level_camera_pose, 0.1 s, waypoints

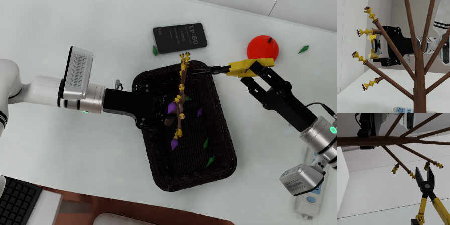R 158 704 248, -72 -3 69, 12 -99 8, 49. L 4 783 201, 98 17 -12, -11 -6 -99, 15. Camera 1005, 0 97 24, 100 0 0
R540676312428497569512401508049 L501696300598517488489494401015

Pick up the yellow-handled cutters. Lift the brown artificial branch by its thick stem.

R538679304430494571510400502046 L501696302599516498500488401000
